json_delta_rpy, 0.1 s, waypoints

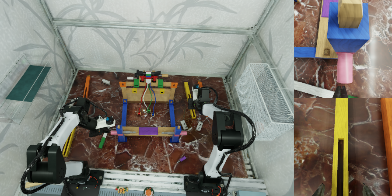R 473 -284 45, 65 8 -76, 11 -99 -1, 47. L 209 202 119, 6 -61 -79, -99 -10 1, 0. Camera -155 -23 967, 57 3 -82, 6 -100 0

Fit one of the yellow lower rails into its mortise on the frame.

{"right": {"position": {"x": 17.1, "y": 1.8, "z": 12.0}, "rotation": {"roll": -0.4, "pitch": -4.4, "yaw": 0.4}, "grip": 0.53}, "left": {"position": {"x": -0.2, "y": -0.5, "z": 0.1}, "rotation": {"roll": 0.3, "pitch": 0.1, "yaw": 0.2}}}
